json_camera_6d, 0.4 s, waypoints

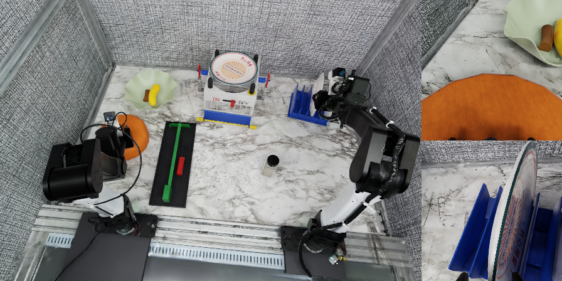R 413 -164 943, -12 -36 93, 98 9 16, 32. L -348 -42 948, -19 -55 81, 98 -17 12, 50. Camera 871, 1 -51 -86
{"right": {"position": [0.413, -0.164, 0.943], "rotation": [0.138, -0.930, -0.341, 0.983, 0.087, 0.161], "gripper": 0.032}, "left": {"position": [-0.348, -0.042, 0.948], "rotation": [-0.070, -0.820, -0.568, 0.978, -0.168, 0.121], "gripper": 0.050}}

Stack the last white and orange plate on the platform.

{"right": {"position": [0.415, -0.168, 0.955], "rotation": [0.158, -0.930, -0.333, 0.982, 0.114, 0.150], "gripper": 0.032}, "left": {"position": [-0.348, -0.041, 0.948], "rotation": [-0.069, -0.821, -0.567, 0.978, -0.167, 0.122], "gripper": 0.050}}
